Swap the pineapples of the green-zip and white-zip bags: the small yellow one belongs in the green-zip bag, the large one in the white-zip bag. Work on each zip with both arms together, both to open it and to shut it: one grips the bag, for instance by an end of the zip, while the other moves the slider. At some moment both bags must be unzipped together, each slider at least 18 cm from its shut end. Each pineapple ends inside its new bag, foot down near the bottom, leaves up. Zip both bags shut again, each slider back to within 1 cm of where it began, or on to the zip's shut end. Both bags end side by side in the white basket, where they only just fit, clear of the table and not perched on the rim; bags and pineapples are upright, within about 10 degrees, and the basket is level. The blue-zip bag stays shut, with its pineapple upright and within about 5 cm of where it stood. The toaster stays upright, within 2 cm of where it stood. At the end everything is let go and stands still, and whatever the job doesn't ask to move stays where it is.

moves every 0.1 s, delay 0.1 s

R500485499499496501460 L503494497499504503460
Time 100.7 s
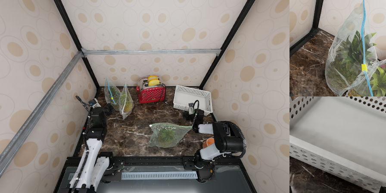C550 R594704378508550586598480503093 L424656360477533592589468534093

R500470497498493502460 L506488494497509505460
R500455497499490503471 L508481491497513508461
R497461500500491502491 L507479493499511507481
R494469497496489502495 L509478492499513507491
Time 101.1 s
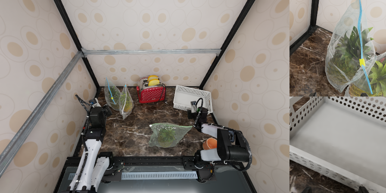C550 R596694378504548588598481506048 L425654358481535592592473529040

R492476492492488503500 L511481492497514508500
R495465491493487503500 L510478490496516509500
R495468494496489502500 L510481492498513508500
R493468493496488503500 L511482491497514508500
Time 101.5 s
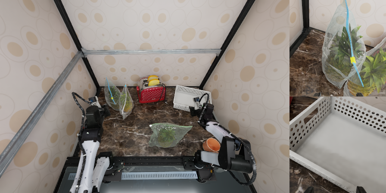C550 R596684378496550586598484515045 L427649356489537592596479519036

R491472490494487503500 L513484490496515508500
R493462490494486504500 L512479489496516509500
R493466492497489503500 L510482492498513507500
R492465490497488503500 L513486491498514508500
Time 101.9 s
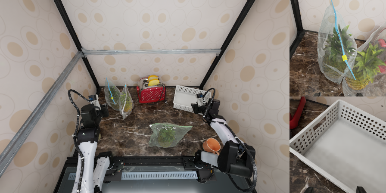C550 R596673377487553584596487524045 L429643353498538592599486508036

R490467487495487503500 L515491491496515508500
R492458488495486504500 L516487489495517509500
R492467491497488503500 L512487492497513507500
R491473488495487504500 L514489491498514507500
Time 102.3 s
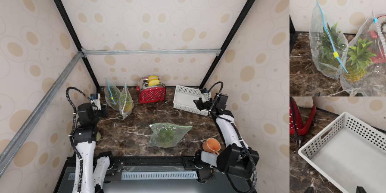C550 R596660376478553582594488533045 L433640351506542591600494496036

R489477486492486505500 L517492489497515507500
R491468487493486505500 L518490488497517507500
R487460482495484505500 L522488487498520506500
R482463475494482506500 L525490486498522505500
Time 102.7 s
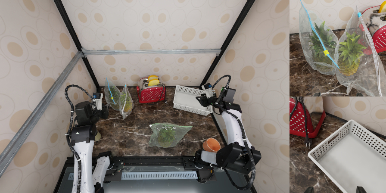C550 R596649375469555578590491542045 L437637348515546588599500483036

R481475474493484506500 L524494487498520504500
R477481468493484507500 L527496486498521504500
R473484462494483507500 L530497485498523504500
R476486466496486506500 L527496487499520503500
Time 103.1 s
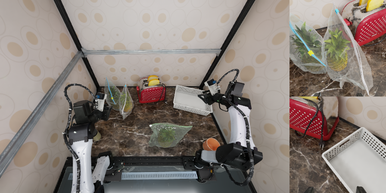C550 R592639369458556571584494554045 L443636345529549582594503466036

R473487463498486506500 L529496487499521502500
R471489458499486505500 L530497486499520502500
R470487456501486505500 L530497486499520502500
R468487453502486505500 L530497486500520502500
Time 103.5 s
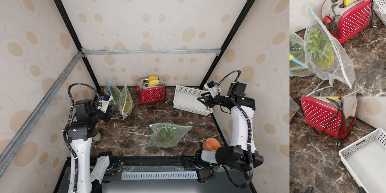C550 R586636361448556564577498564045 L450637341542552574586504449036

R467491452502486506500 L528497486500520502500
R466496451500486506500 L529497486500520502500
R474498464499489506500 L521495489500515501500
R473498464499489506500 L521495489500515501500
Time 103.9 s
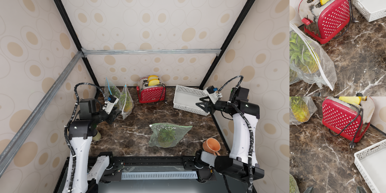C550 R579633349441553561570497571045 L458637338553555564575505434036

R471498462499488506500 L522495488500516501500
R467498455499487506500 L527496486500518501500
R473496463500489506500 L520496488500514501500
R473496463499489506500 L520496488500514501500
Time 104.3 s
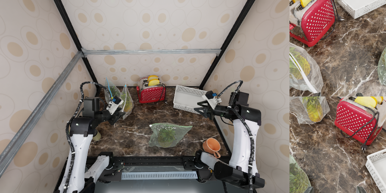C550 R573633339435551556564496577045 L464638336560557555564506424036

R471498461498488506500 L521495488500515501500
R467498456498487507500 L526495486499518501500
R474497464499490506500 L519496489499514500500
R484497476498493506500 L523497486499517500500
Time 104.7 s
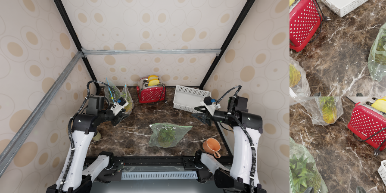C550 R565632330429549551556496583045 L471638333566560545553506415036

R491498488497496505500 L529497483499521501500
R493500493496496505500 L537496478499526501500
R494499493497497504500 L538495478499527501500
R494499492497497504500 L534496479498525501500
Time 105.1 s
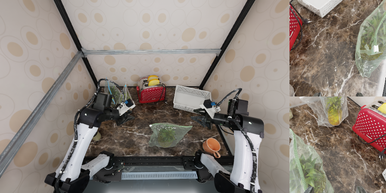C550 R564632327428548549554495584045 L478639330571563532537505407036

R495499493498498504500 L530496481498523501500
R496499495499498503500 L525496483498519501500
R498499497 L516496486499513500500
L513496487499512499500
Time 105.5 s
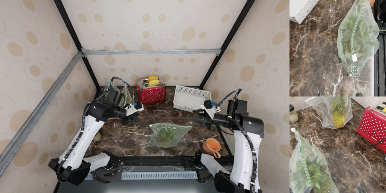C550 R562631325425547547552499585045 L489640326574566512513503401036

L511495488499511499500
L512494489498511499500
L512495489498510499500
L511496489498509499500
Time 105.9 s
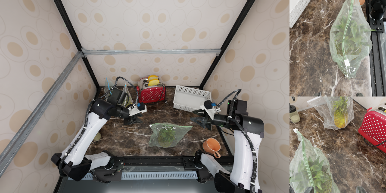C550 R562631324424546546551500586045 L492640324574568505505503400036

L511496489498509498500
L510495490498509498500
L509495491498508498500
L506494492498506498500
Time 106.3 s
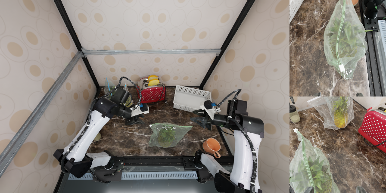C550 R562631324424546546551500586045 L495640323573568500498502400036

L504495492498505498500
L503494493498504498500
L503495493498503498500
L503495493498503498500
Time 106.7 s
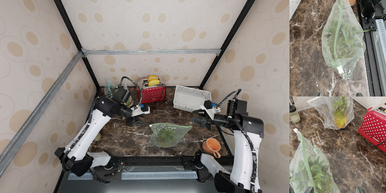C550 R562631324424546546551500586045 L495640323573568499496502400036

L503495493499503498500
L502495495499502498500
L501497497
L501499498
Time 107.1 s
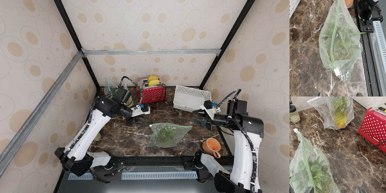C550 R562631324424546546551500586045 L496639321574567497494501400036

hold
hold
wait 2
L514504500
L528509500
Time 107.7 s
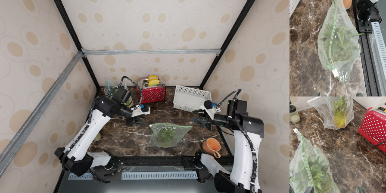C550 R562631325424546546552500586045 L497639320574567495493501400036

L533511502
L536516509500495501500
L539517514500493501500
L537515514501493501500
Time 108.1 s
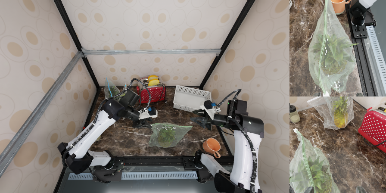C550 R562631325424546546552500586045 L507641317574566491488500401036

L538515514501493500500
L540515514502492500500
L537514513502493500500
L535514514502493500500
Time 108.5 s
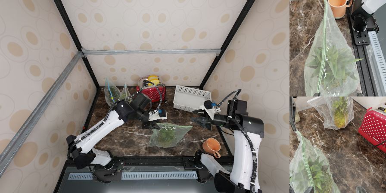C550 R562631325424546546552500586045 L519645316574567490488498401036

L531512515502492500500
L528510513503493499500
L523508512503494499500
L518508512503494499500
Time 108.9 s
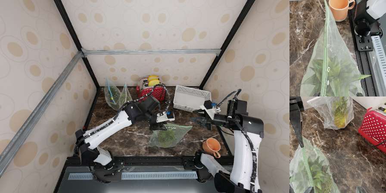C550 R562631325424546546552500586045 L528649317573567491489498401036

L514509512503494499500
L511510511502495499500
L509512510502495500500
L509513510502495500500
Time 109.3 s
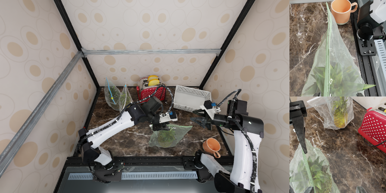C550 R562631325424546546552500586045 L532650317574566492490499400036

L508512509502495500500
L507512509502496500500
L507511510502496500500
L506510509502496501500
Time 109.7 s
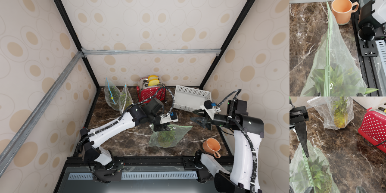C550 R562631325424546546552500586045 L533652317575566492491499400036

L505509509502496501500
L503507508501496501500
L503506509501496501500
L502506509501496501500
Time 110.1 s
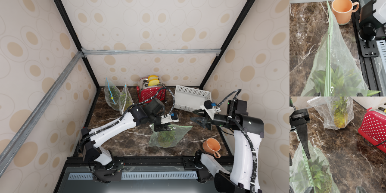C550 R562631325424546546552500586045 L534653318575566492491499400036

L502506508502496501500
L502505507502496500500
L501503505501497500500
L501501503
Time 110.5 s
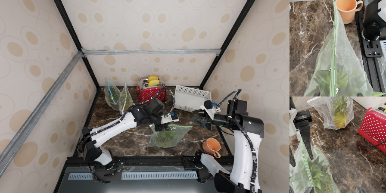C550 R562631325424546546552500586045 L534655319574567495493500400036

hold
hold
L500499500500500500464
L500500500500500500464
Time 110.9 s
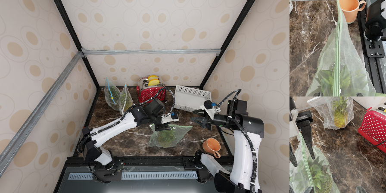C550 R562631325424546546552499586045 L535655320574567496495500400025

L500500500500500500487
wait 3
L496488500
L492477501
L479475503500506500497
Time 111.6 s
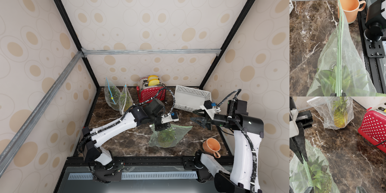C550 R562631325424546546552499586045 L534655320574567496495500400004

L469475505501512499497
L463482505501516498497
L465488498501519498497
L471490491500520497497
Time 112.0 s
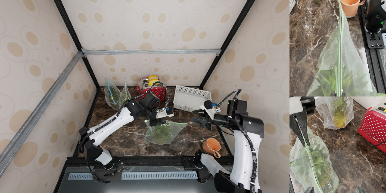C550 R562631325424546546552499586045 L526651325572570493491500400004

L480489487500518496497
L488492488500514495497
L494496489500511495497
L497498490499508495497
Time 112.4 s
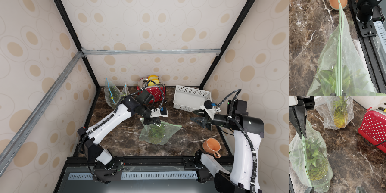C550 R562631325424546546552499586045 L519652325570570485479500402004

L498501491499506495497
L498502492499505495497
L500499494500504494497
L499498494500503495497
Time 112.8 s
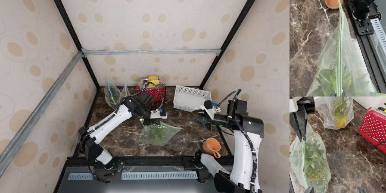C550 R562631325424546546552499586045 L519655324569570483476499403004

L498496494500503496497
L497494494500503496497
L497493494500503496497
L497493494500502496497
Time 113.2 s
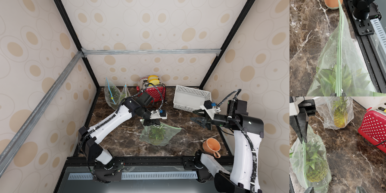C550 R562631325424546546552499586045 L519656324570569482476499403004

L497493494500502496497
L496492494500502497497
L497493494500502497497
L498495495
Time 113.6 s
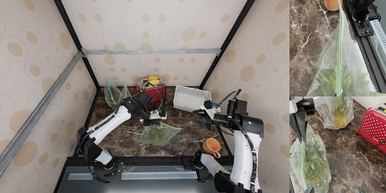C550 R562631325424546546552499586045 L519656323571568482475500403004

L499498496
L499500498
hold
hold
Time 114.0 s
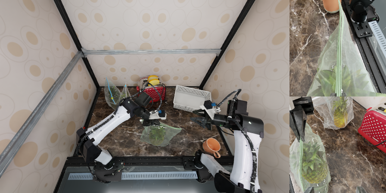C550 R562631325424546546552499586045 L519655323572567481474501403004

hold
hold
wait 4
L500499500500500500532
L500499500500500500532
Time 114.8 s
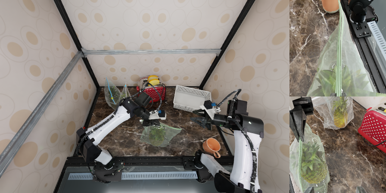C550 R562631325424546546552499586045 L519655322572567481474500404009

R495510492501498502506 L491488503500500500521
R491520483502496503506 L482477506
R488526478502494505500 L477468507
R485522474505493507500 L469475507501497501500
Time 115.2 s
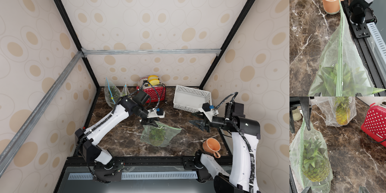C550 R561637322423547544551502586050 L516650324573566482475501403034

R484520474507492508500 L462489505498495503500
R484519476506491509500 L459499505497493504500
R488508485506493507500 L458500505498492504500
R492499492504495506500 L459503505498492503500
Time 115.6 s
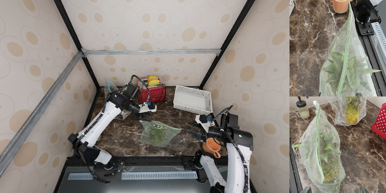C550 R557647314419542542546501589050 L504643328575565488483502402034

R495494496503496504500 L460506505498492503500
R496494497502497504500 L471508503497495503500
R496494498502498504500 L477507501497496503500
R497495498501498504500 L480507501497497502500
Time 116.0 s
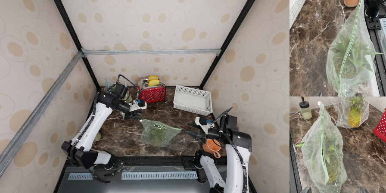C550 R556647313418540541544499590050 L492642331575566497493502400034

R497496498500498503500 L480506502497497502500
R498498498 L482505501497497502500
R499499499 L486505499497499502500
L489505499498499501500
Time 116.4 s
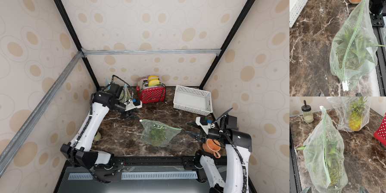C550 R556646313416537540543498590051 L487643333575566500498502400034

L490504499
L491504499498499501500
L491504499498499502500
L491504499497499502500
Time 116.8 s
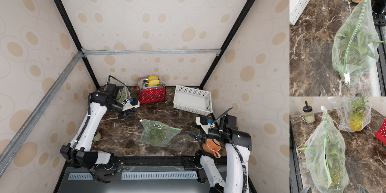C550 R556646313416537539542500591051 L483643333575566502500502400034

L494504499497499502500
L496504498
L499503498
L499503498
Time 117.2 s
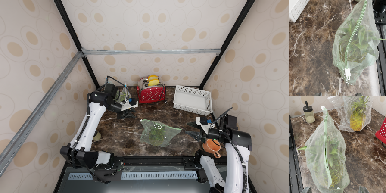C550 R556646313416537539542500591051 L481643334575566502502501400034

L499503499
L499503499
L499503499
L499503500
L499502501
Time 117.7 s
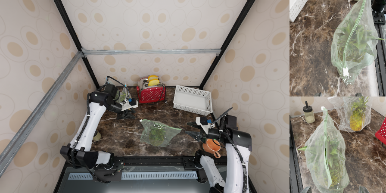C550 R556646313416537539542500591051 L481643333575567501501500400034

L500502501
L500502502
L500502502
L500502502
L500501502
hold
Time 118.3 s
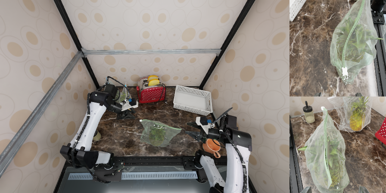C550 R556645313416537539542500591051 L481644333574567500501499400034

hold
hold
hold
hold
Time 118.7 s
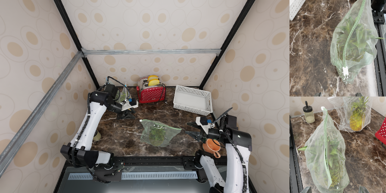C550 R556645313416537539542500591051 L481644333574567500501499400034

R493506501503495499500 L506507498501508499500
R486513501506489498500 L512516495501516499500
R481518502507487497500 L517522493500522499500
R485518507506491497500 L518524490499523499500
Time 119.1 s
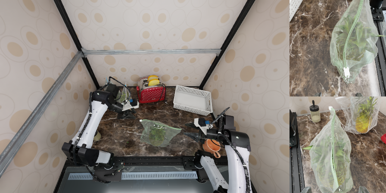C550 R552648311412536532533497594051 L482646334573568496494501400034

R490513511506496498500 L514519488499520498500
R493510514505500499500 L511514488499513497500
R494508512504502499500 L510511488499508497500
R494507510503503499500 L510510489498504497500
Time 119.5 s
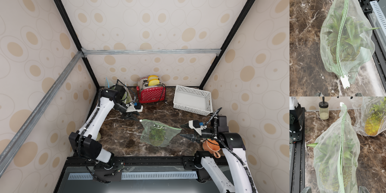C550 R548652312410537525524493597051 L486652332570569484477501403034

R495506510502503499500 L510508492499502497500
R496506510502504500500 L509506494499501496500
R497506510501504500500 L508503494499500496500
R496506509501503500500 L507502494499500497500
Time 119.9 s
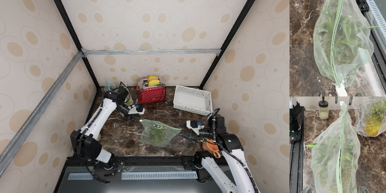C550 R546654313411537525524492597051 L489656331570569481474500404034

R496506508502503500500 L508502493499500497500
R497505507502503500500 L506500493499500497500
R499503506502503500500 L504499493499499497500
R500501506502503500500 L502497494499499497500
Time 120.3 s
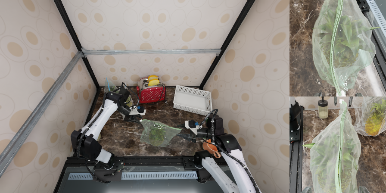C550 R545655313411537525525493597051 L490658331570569481473501404034

R500501505502502500500 L502497493498500497500
R500502505 L502498493498500497500
R500502504 L502498493498500497500
R500502503 L501498494498500498500
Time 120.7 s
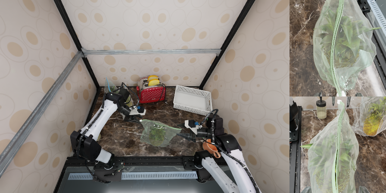C550 R545655314411537527526492596051 L490658331570569482474501404034

R500501502 L502497496
L501498497
L501499498
hold
